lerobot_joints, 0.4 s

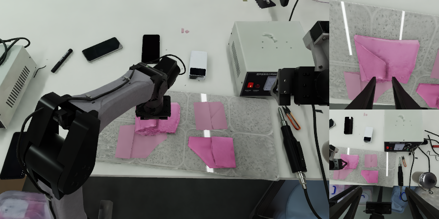R joints -13 76 100 -84 -6 -12, 277 -271 322, 51 1 -86, 2 -100 -1, 92. L joints -31 112 84 -53 -5 -32, 355 43 65, 18 1 -98, 3 -100 0, 35. Camera 1 3 701, 51 1 -86, 2 -100 0
{"right_j1.pos": -12.9, "right_j2.pos": 75.6, "right_j3.pos": 99.6, "right_j4.pos": -83.5, "right_j5.pos": -6.3, "right_j6.pos": -11.9, "right_grip.pos": 100, "left_j1.pos": -30.5, "left_j2.pos": 111.9, "left_j3.pos": 84.2, "left_j4.pos": -53.0, "left_j5.pos": -4.9, "left_j6.pos": -32.1, "left_grip.pos": 38}

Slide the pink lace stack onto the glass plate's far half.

{"right_j1.pos": -12.9, "right_j2.pos": 75.6, "right_j3.pos": 99.6, "right_j4.pos": -83.5, "right_j5.pos": -6.3, "right_j6.pos": -11.9, "right_grip.pos": 100, "left_j1.pos": -30.4, "left_j2.pos": 113.1, "left_j3.pos": 81.0, "left_j4.pos": -49.5, "left_j5.pos": -4.6, "left_j6.pos": -31.6, "left_grip.pos": 37}
